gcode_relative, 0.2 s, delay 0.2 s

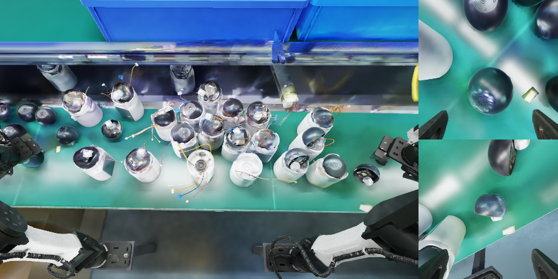R 254 -555 159, 5 -4 -100, -58 -81 1, 93. L 294 586 81, 30 29 -91, 69 -73 0, 94. Camera 43 -33 825, 39 1 -92, 1 -100 0

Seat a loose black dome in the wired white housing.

T1 G91 G1 X0.0 Y0.0 Z0.0 A0.0 B0.0 C0.0 S93.9
T2 G91 G1 X2.2 Y2.5 Z-8.9 A-0.2 B0.4 C0.0 S94.0
